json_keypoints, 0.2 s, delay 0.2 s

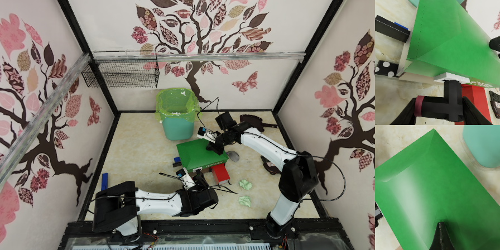R 336 -42 158, 15 53 -84, 94 -34 -5, 0. L 207 22 97, 85 -14 -50, 22 -77 59, 57. Camera -124 62 889, 64 0 -76, -2 -100 -1
{"right": {"points": [318.1, -104.7, 258.4, 327.0, -38.1, 158.5, 345.7, -45.0, 157.6]}, "left": {"points": [104.4, 39.0, 157.1, 215.2, -7.7, 119.5, 198.3, 51.7, 74.2]}}

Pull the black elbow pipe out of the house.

{"right": {"points": [320.3, -103.5, 236.4, 328.0, -44.0, 132.0, 346.6, -51.4, 131.0]}, "left": {"points": [110.4, 15.6, 178.3, 209.1, 6.0, 108.4, 199.8, 38.9, 99.6]}}
